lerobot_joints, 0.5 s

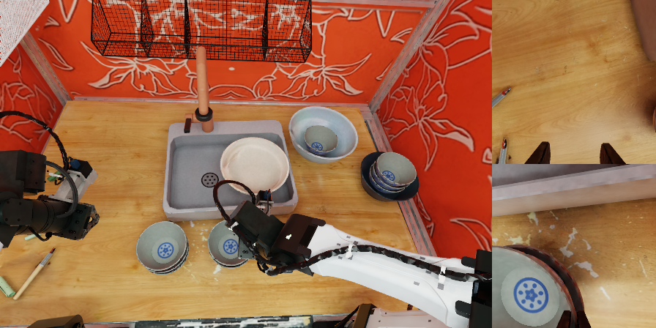R joints 56 84 52 -39 12 56, 204 -66 76, 35 16 -92, -1 -99 -17, 5. L joints 5 63 52 -58 7 18, 238 305 146, 37 -10 -92, -25 -97 0, 38. Camera 0 0 717, 56 -7 -83, -3 -100 7
{"right_j1.pos": 55.7, "right_j2.pos": 83.7, "right_j3.pos": 51.8, "right_j4.pos": -38.6, "right_j5.pos": 12.2, "right_j6.pos": 56.3, "right_grip.pos": 6, "left_j1.pos": 5.1, "left_j2.pos": 62.7, "left_j3.pos": 52.1, "left_j4.pos": -58.3, "left_j5.pos": 7.3, "left_j6.pos": 18.5, "left_grip.pos": 41}

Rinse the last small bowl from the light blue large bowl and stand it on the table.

{"right_j1.pos": 56.2, "right_j2.pos": 82.4, "right_j3.pos": 53.8, "right_j4.pos": -42.4, "right_j5.pos": 12.6, "right_j6.pos": 56.7, "right_grip.pos": 28, "left_j1.pos": 5.1, "left_j2.pos": 62.7, "left_j3.pos": 52.1, "left_j4.pos": -58.3, "left_j5.pos": 7.3, "left_j6.pos": 18.5, "left_grip.pos": 42}
